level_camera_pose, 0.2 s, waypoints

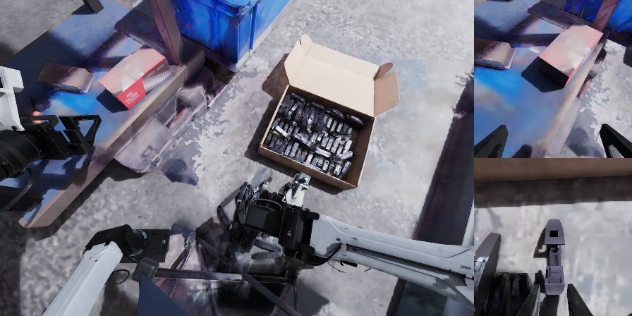R 152 574 30, 20 91 37, 89 0 -46, 29. L -329 315 175, 9 60 80, 100 -8 -4, 95. Camera 610, 0 96 29, 100 0 0
R538643257520591537589500454029 L418579294509560580600492496095

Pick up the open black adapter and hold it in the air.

R538646257518591536589500454027 L427579292522564574597478490088
